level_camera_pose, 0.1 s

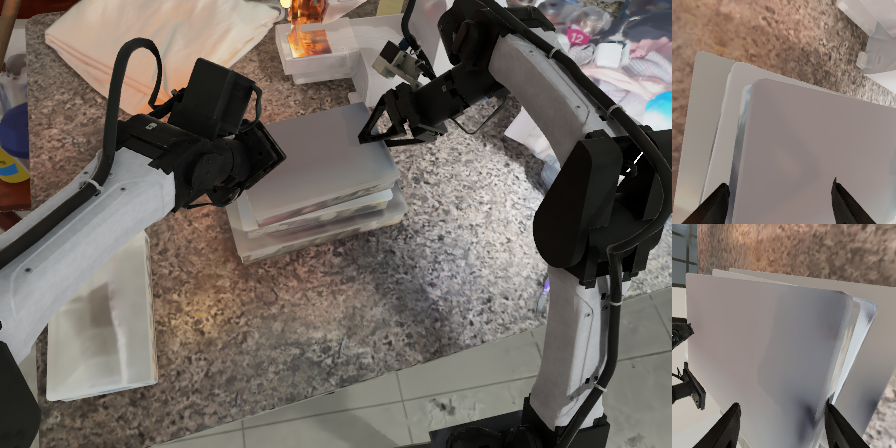R 115 569 437, -68 73 -9, 64 65 40, 55. L -62 574 379, 27 81 51, 74 -52 43, 66. Camera 703, 8 89 45, 100 -9 0
R529642359432573491564565540055 L485644345527581551574448543066

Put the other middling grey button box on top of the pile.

R525642355426565482557574536055 L483642346526579555574447541065
